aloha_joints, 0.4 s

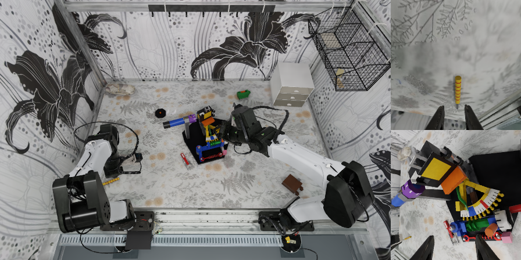R joints 36 82 56 -20 -6 51, 308 -56 165, 50 50 -71, -4 -80 -59, 50. L joints 11 78 44 -59 -11 78, 176 380 64, -8 21 -98, -92 -40 0, 23. Camera -125 39 903, 52 1 -86, 0 -100 -1
[0.198, 1.361, 0.766, -1.033, -0.197, 1.368, 0.25, 0.633, 1.433, 0.980, -0.343, -0.108, 0.893, 0.54]

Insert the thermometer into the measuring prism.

[0.233, 1.383, 0.716, -0.971, -0.227, 1.413, 0.24, 0.633, 1.433, 0.980, -0.343, -0.108, 0.893, 0.55]
